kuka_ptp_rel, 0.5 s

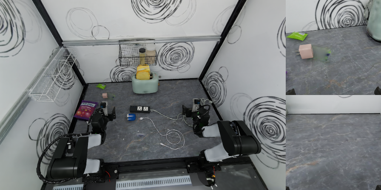R joints -3 87 15 56 -2 1, 372 -320 96, 96 -3 -28, -3 -100 -1, 92. L joints -2 82 16 52 3 4, 373 281 130, 97 -9 -23, -11 -99 -6, 86. Camera -95 62 827, 63 -4 -77, -7 -100 0

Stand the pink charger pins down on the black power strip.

L: PTP_REL {A1 4.58, A2 7.49, A3 28.51, A4 -39.12, A5 5.39, A6 27.05}
L: GRIP(71.1)
